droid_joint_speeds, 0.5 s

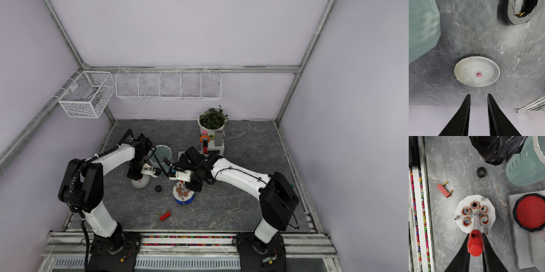R joints 50 94 71 -47 -14 -33, 213 7 130, 6 44 -90, 100 -9 2, 19. L joints -14 100 66 -60 -15 75, 291 278 65, 0 27 -96, -100 0 0, 26. Camera -132 -64 886, 64 0 -77, 0 -100 0

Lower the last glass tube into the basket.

[0.00, 0.03, -0.05, 0.07, -0.01, -0.01, 1.00, 0.00, 0.00, 0.00, 0.00, 0.00, 0.00, 0.72]
